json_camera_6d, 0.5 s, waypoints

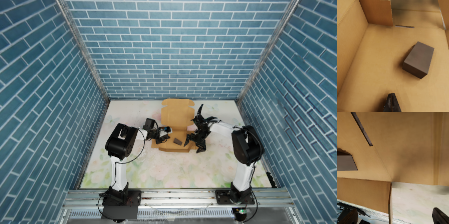R 149 237 901, -43 75 51, 88 47 5, 89. L 0 182 984, 80 25 55, 17 78 -60, 0. Camera 888, 1 -64 -77
{"right": {"position": [0.149, 0.237, 0.901], "rotation": [0.197, -0.473, 0.859, 0.884, 0.465, 0.054], "gripper": 0.089}, "left": {"position": [0.000, 0.182, 0.984], "rotation": [0.576, -0.572, -0.585, 0.166, 0.782, -0.601], "gripper": 0.000}}

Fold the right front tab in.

{"right": {"position": [0.152, 0.233, 0.882], "rotation": [0.354, -0.598, 0.719, 0.709, 0.673, 0.210], "gripper": 0.092}, "left": {"position": [-0.009, 0.206, 0.999], "rotation": [0.634, -0.585, -0.506, 0.191, 0.753, -0.630], "gripper": 0.000}}
